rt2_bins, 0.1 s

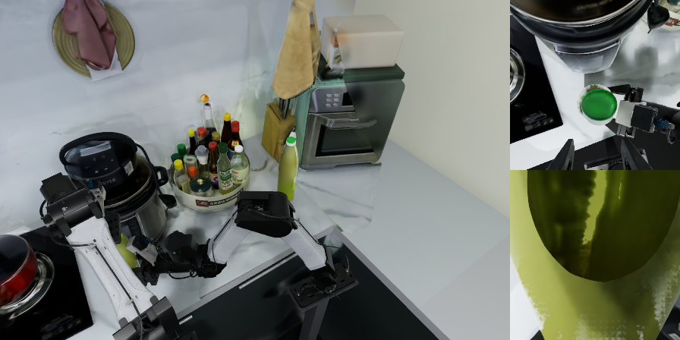R 245 261 128, 46 88 -14, 88 -46 -4, 58. L 218 270 301, 47 -11 -88, -23 -97 0, 44. Camera -370 167 973, 65 -32 -68, -44 -90 0

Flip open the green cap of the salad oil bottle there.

0 128 128 128 128 128 128 206 128 128 128 128 127 128 137
